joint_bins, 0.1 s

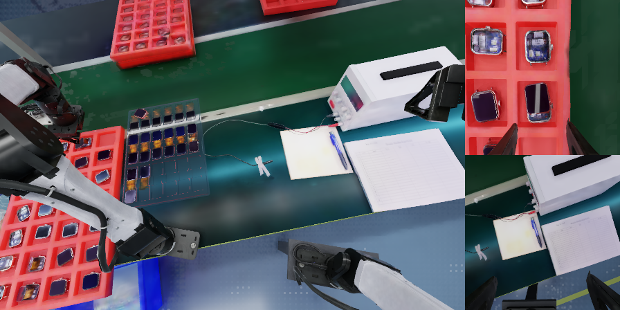R joints -13 77 100 -85 -5 -11, 272 -277 297, 47 -1 -88, -1 -100 1, 92. L joints 46 119 94 -54 -20 -60, 265 587 58, -12 38 -92, 95 30 0, 49. Camera 57 3 547, 37 12 -92, 15 -99 -7

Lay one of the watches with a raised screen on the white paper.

128 128 128 128 128 128 255 128 128 128 128 128 128 134
